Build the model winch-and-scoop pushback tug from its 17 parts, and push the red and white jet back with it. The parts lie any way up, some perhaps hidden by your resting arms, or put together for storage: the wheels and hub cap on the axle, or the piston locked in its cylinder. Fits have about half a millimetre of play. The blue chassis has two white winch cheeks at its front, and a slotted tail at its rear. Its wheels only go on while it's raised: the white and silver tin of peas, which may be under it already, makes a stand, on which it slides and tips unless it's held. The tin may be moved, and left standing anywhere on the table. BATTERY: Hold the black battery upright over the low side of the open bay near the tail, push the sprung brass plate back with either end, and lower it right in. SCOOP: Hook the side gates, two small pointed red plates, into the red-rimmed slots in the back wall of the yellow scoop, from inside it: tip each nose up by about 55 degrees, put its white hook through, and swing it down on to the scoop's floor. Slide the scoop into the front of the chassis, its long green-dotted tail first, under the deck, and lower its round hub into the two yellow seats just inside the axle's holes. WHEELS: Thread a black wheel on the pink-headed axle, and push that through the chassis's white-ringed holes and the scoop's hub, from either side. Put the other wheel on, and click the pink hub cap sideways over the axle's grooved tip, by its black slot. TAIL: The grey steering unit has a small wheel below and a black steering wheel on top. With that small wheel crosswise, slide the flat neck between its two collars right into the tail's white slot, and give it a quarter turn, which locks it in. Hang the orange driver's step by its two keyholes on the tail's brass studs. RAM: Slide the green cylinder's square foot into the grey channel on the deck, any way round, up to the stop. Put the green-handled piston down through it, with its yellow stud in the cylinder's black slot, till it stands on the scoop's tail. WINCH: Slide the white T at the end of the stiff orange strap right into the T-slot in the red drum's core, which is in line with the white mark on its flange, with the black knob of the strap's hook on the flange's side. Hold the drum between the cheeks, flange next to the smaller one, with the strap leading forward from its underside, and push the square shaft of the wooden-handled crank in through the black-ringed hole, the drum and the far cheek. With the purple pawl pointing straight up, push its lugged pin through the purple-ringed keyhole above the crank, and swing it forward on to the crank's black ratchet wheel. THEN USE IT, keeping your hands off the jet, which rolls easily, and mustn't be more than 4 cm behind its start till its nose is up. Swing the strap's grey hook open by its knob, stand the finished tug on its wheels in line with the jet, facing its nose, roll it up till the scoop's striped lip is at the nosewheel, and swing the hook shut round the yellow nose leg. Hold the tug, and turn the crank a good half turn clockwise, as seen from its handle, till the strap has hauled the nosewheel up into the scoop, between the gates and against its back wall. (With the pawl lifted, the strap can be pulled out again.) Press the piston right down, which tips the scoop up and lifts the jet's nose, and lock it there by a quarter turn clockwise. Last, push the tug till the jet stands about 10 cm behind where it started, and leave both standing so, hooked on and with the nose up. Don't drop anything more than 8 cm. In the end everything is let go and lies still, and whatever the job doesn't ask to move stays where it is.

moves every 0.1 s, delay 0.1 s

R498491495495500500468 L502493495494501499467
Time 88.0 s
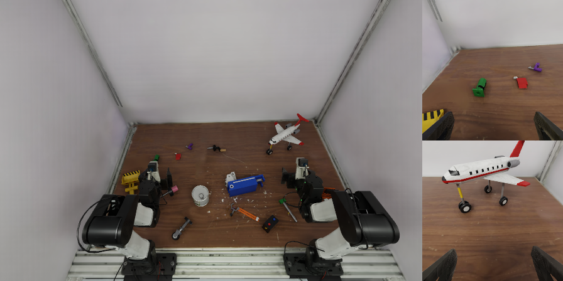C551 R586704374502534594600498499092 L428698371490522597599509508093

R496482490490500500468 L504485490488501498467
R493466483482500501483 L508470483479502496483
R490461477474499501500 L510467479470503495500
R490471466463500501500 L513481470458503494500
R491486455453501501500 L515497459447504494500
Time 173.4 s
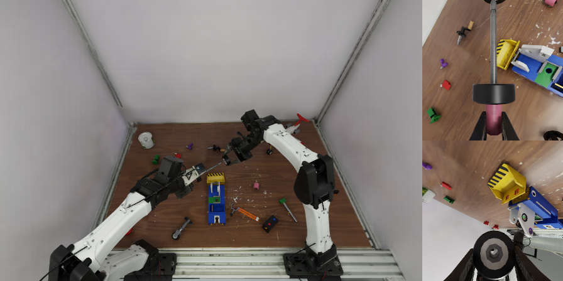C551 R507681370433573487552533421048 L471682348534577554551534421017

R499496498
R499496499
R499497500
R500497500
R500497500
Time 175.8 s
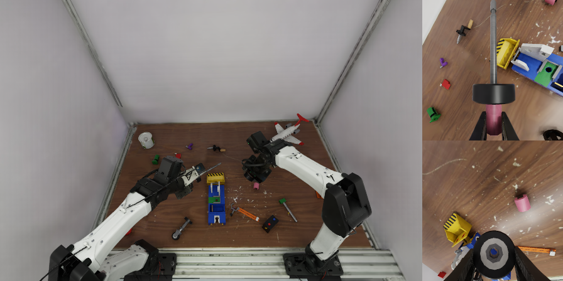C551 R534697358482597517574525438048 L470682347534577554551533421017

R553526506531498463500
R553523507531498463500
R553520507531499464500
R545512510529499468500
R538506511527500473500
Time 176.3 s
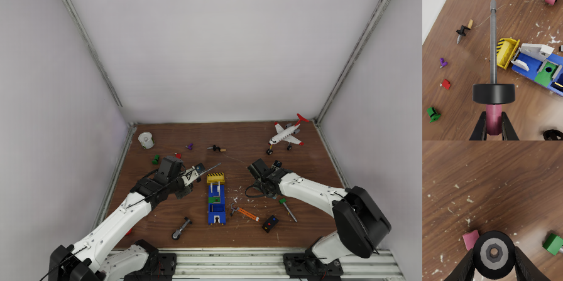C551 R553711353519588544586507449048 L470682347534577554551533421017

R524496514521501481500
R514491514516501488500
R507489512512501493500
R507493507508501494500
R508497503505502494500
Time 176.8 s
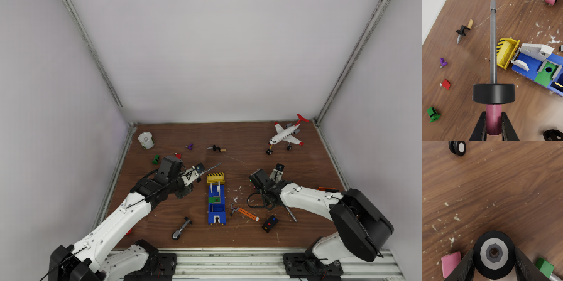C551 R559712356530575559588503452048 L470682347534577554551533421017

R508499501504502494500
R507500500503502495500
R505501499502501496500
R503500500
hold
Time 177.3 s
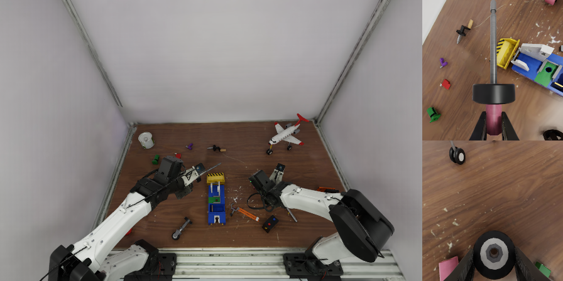C551 R561711356533571562587501451048 L470682347534577554551533421017

hold
R500502499
R500502499
R500502499
R500502499
R500502499
R499502499
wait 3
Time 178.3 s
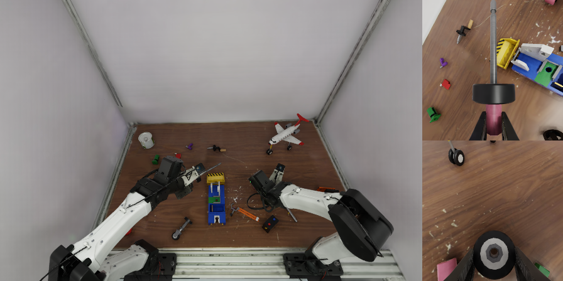C551 R561711356534571562587501451048 L470682347534577554551534421017

hold
R500506500
R500511500
R500514500
R499512501
R497508503
R497506503502500502500
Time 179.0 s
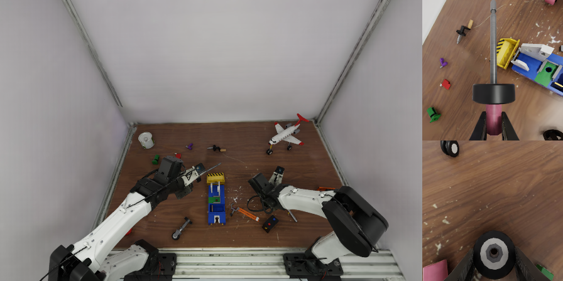C551 R562716355535571561587499451048 L470682347534577554551534421017

R497506503
R498507502
R498506502
R498504502
R497501503
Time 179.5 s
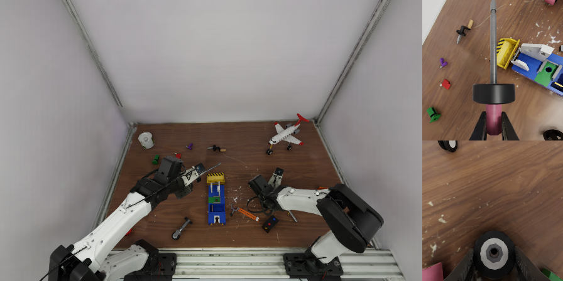C551 R562719355535571561587499451048 L470682347534577554551534421017

R497500502
R498499502
R498499502
R499499502
R499499501
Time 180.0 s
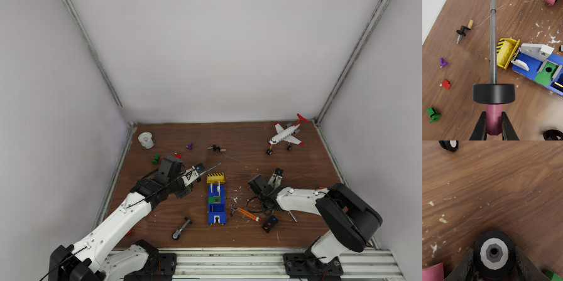C551 R561719356535571562587500451048 L470682347534577554551534421017

hold
hold
R499499501500500501523
R499500501500500501523
R499500501500500501515
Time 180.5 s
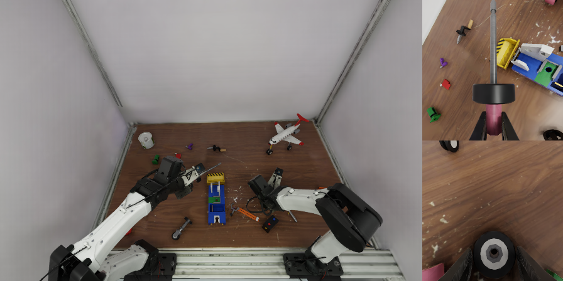C551 R561719356534571562587500451062 L470682347534577554551534421017

hold
hold
hold
hold
hold
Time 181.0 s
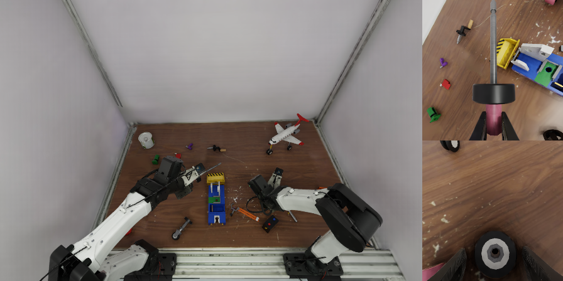C551 R561719356534571562587501451070 L470682347534577554551534421017

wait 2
R497493495 L492507502496506500490
R494487489 L484513504493512499490
R490475482 L471524506486521498490
R488462478 L467534503481531497490
R483458477501499499522 L467539498478539495490
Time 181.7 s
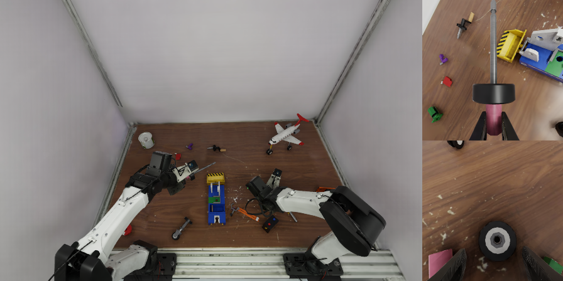C551 R557716353531572562588502453070 L461685352536580547546529416017

R481460475500498497522 L472538491477544493490
R470474471499494495512 L481530485480541491490
R460484468499491494500 L488523480482537489490
R451492466500488494500 L499512475487526490490
R448497467501488494500 L506505473489516490490
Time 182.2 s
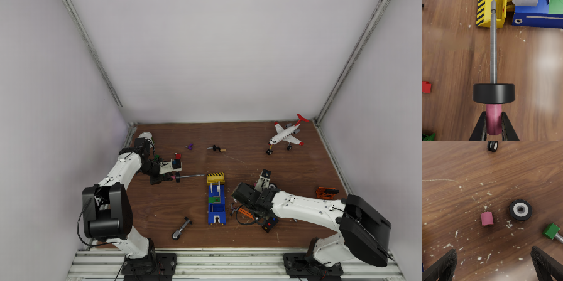C551 R539703343521572566594505465092 L445698359548587513511509401017

R446497469502488495500 L511500473491509491490
R445495471502488496500 L511499477491505492490
R443494473503487497500 L509500481491502492490
R443494473503486497500 L509500482491501493490
R449499476503487496500 L508501484491500494490
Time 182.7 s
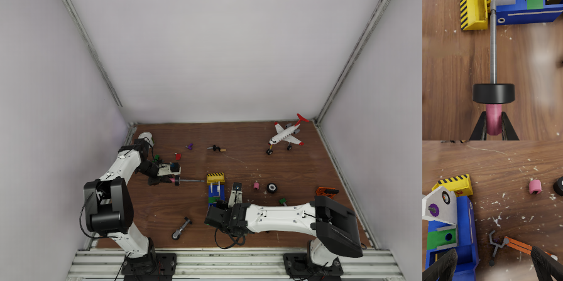C551 R511703329505572569599505487092 L446698356552586506499507400017

R454503479503488495500 L505502487492499496490
R472511487503492495500 L503503491494499497490
R485516493503495495500 L501503494496499498490
R497516499504498495500 L500503496
R500514501504499497500 L500502498
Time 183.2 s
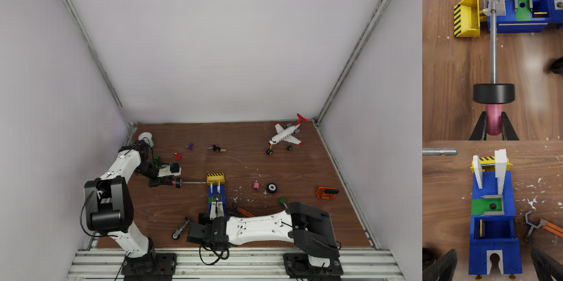C551 R495707322498572569600503500092 L448698353556583501500501400017

R502509501504499497500 L500502498
R504505501503499497500 L500502499
R505503501503499496500 L500502499
R506503501503499495500
R507504501503499495500
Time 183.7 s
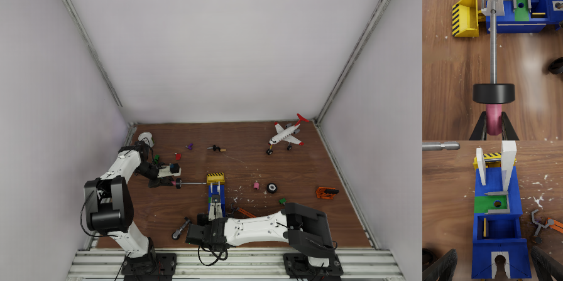C551 R494709322496572569600505500092 L448698352556583500500500400017

R507504501503499495500
R506504501503499495500
R504502500502499497500
R503501500
R502500500
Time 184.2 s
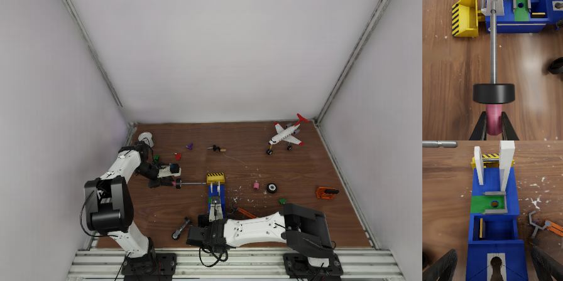C551 R496710322499570571600501501092 L448698352556583500500500400017

hold
R499498500
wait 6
R499505507
R499510512
R499513515
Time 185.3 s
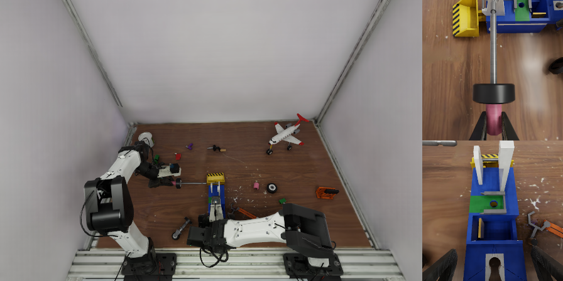C551 R496710322498570571600501502092 L448698352556583500500500400017

R500515515
R499516514
R499516511
R499515509
R500514508
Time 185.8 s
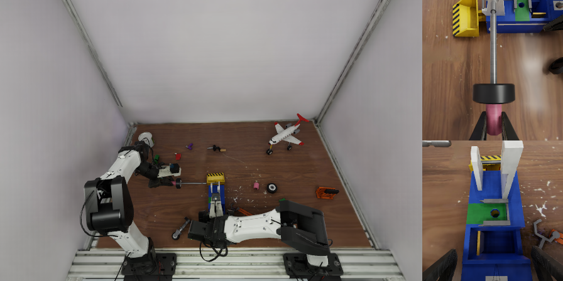C551 R495713327498569572600501502092 L448698352556583500500500400017

R500514508
R501515508
R500514507
R500512504
R500510502
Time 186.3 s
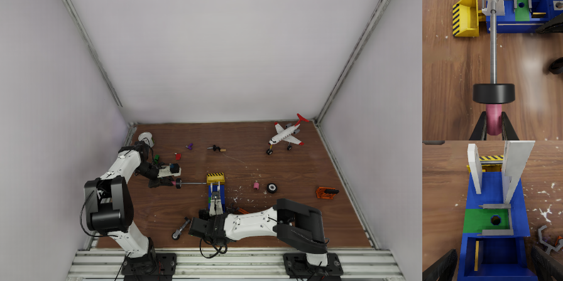C551 R495715330498569573600501502092 L448698352556583500500500400017

R501509501
R501509501
R502509501498501499492
R501509501498501499492
R501506500499500499484
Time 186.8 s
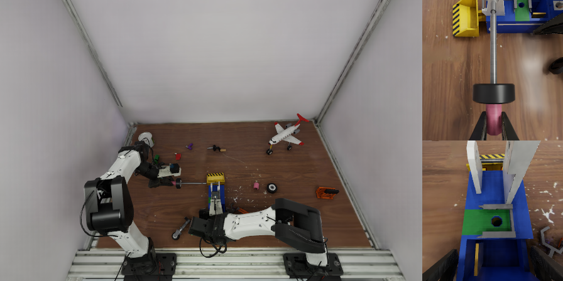C551 R495717330498569572600501502087 L448698352556583500500500400017

R500502500499500500484
R499500500500500501484
R499499500500500501484
R499499500500500501492
R499499500500500501492
